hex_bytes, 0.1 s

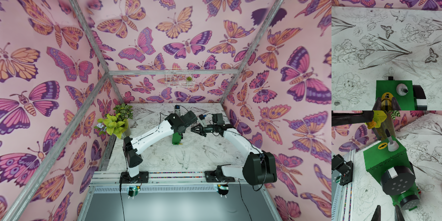R 194 669 382, -93 33 12, 25 38 89, 17. L 67 598 408, -4 71 70, 100 1 4, 13. Camera 889, 0 76 65, 100 0 0

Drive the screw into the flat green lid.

8017FB802800800800CD6800800800800800800FFF
